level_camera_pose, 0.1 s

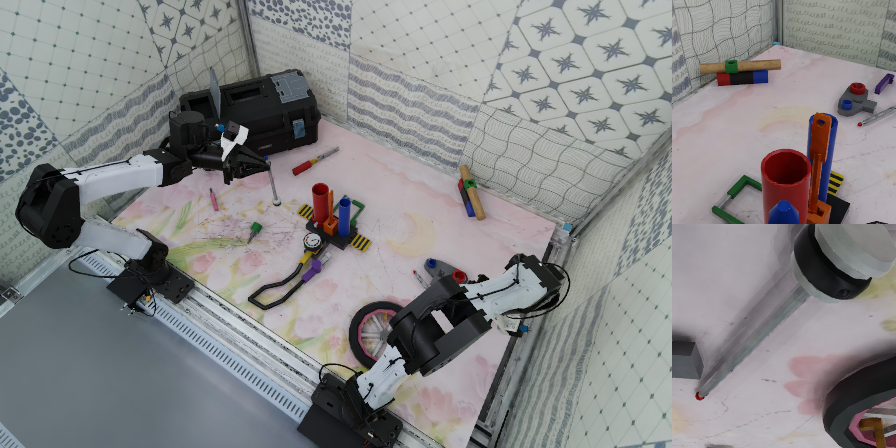R 280 859 339, -33 90 29, -51 8 -86, 28. L -174 721 639, 98 17 -5, -5 0 -100, 7. Camera 964, 0 84 55, 100 0 0
R570715335467590529449508414028 L457680410598517495495500400007

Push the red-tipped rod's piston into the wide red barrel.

R569714337469593520472511405028 L457680410598517495495500400000
